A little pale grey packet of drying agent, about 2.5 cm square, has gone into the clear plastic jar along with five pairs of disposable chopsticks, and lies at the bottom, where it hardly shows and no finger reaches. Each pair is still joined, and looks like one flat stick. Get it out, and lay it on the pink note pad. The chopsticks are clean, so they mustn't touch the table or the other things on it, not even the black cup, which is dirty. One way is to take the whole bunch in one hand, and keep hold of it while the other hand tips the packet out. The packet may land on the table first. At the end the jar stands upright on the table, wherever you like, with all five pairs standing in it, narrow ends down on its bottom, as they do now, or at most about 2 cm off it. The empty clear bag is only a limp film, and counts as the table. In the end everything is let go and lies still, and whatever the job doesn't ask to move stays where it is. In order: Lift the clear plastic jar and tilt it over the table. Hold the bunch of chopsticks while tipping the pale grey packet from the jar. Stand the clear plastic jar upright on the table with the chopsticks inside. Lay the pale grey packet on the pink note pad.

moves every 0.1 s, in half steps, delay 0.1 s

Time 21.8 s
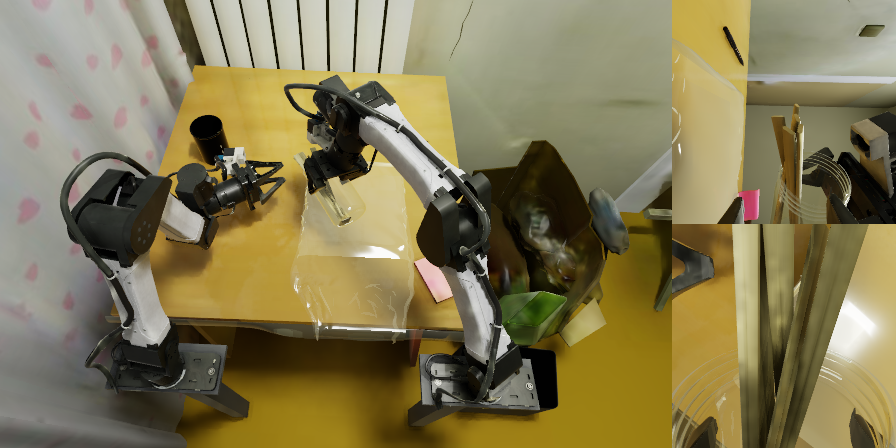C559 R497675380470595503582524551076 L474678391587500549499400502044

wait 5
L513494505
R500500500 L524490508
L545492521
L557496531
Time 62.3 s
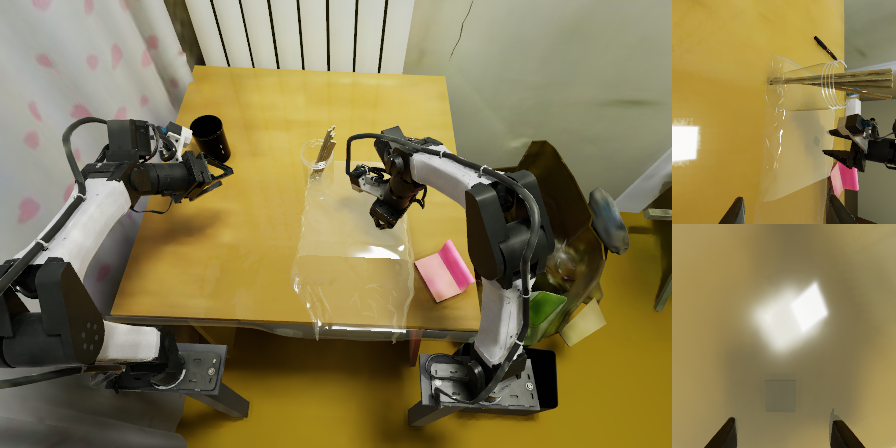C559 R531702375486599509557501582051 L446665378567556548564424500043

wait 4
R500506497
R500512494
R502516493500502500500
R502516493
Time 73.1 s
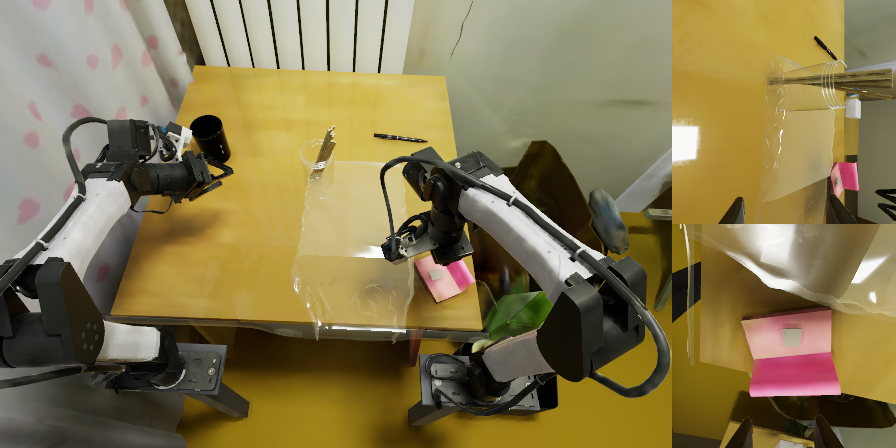C559 R554676337514599503475501597033 L446665378567556548564424500043

R496490504
R494490505
R494490505
R496490504
R496492504
R497492506
R496492504
R496492504
R496492504
R496492504
R497492506
R497494506
R497496503
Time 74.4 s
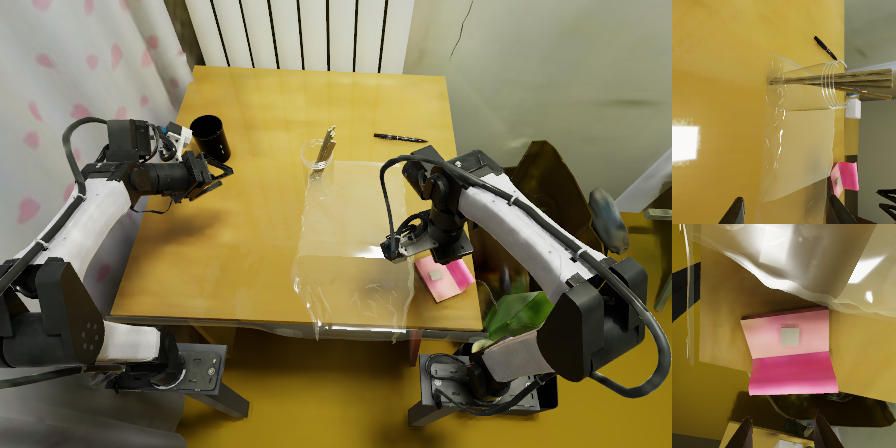C559 R554676338513599504475500597033 L446665378567556548564424500043

hold
hold
hold
hold
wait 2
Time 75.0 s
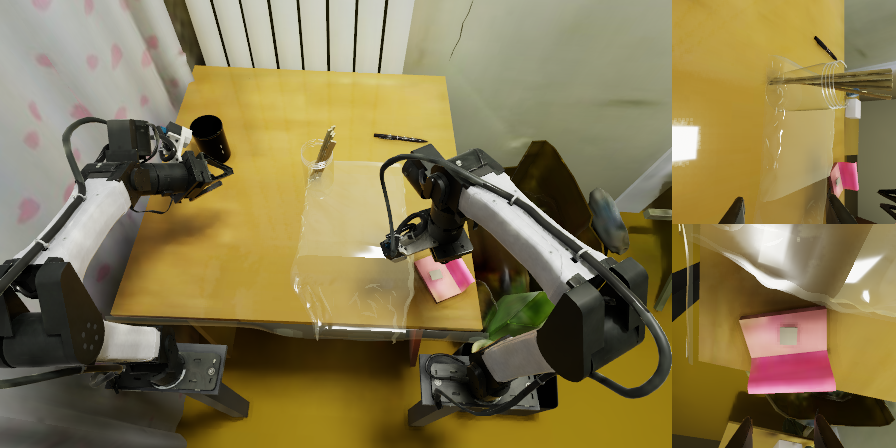C559 R554675338513599504475500597033 L446665378567556548564424500043

hold
hold
hold
hold
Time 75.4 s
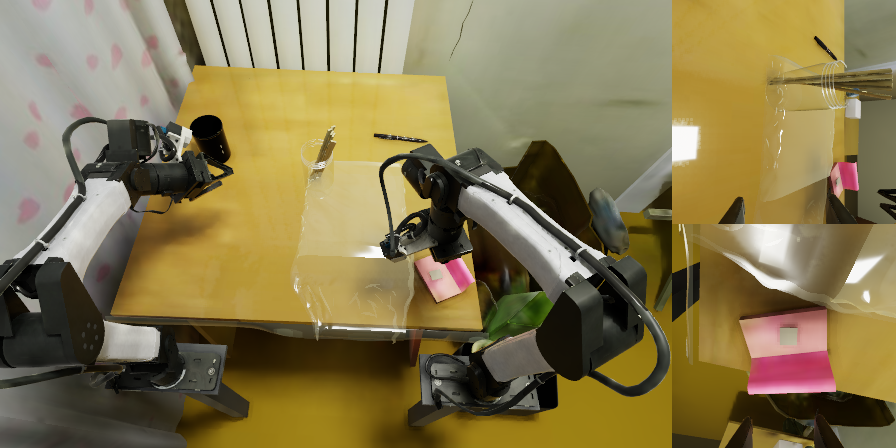C559 R554675338514599504475500597033 L446665378567556548564424500043

hold
hold
hold
hold
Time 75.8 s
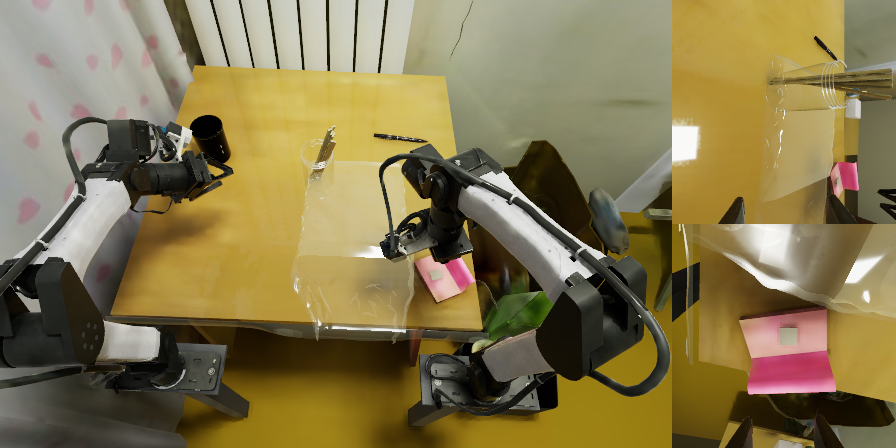C559 R554675338514599504475500597033 L446665378567556548564424500043

done
